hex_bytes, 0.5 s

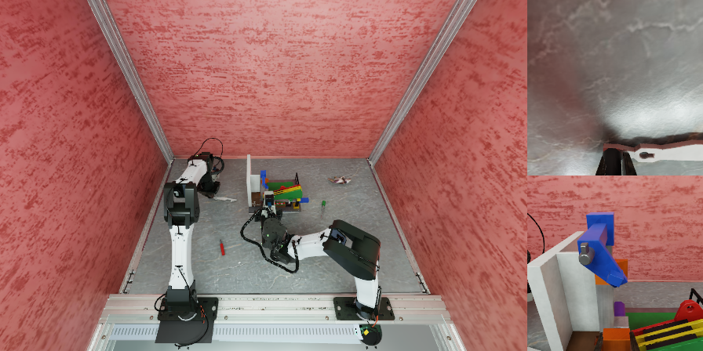R 20 697 475, -6 -3 100, 100 1 6, 17. L -249 872 596, -1 100 0, 98 1 -20, 11. Camera 892, 1 77 64, 100 -1 0

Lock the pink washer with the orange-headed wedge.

7E1809806800800800FFF800800800800800800FFF
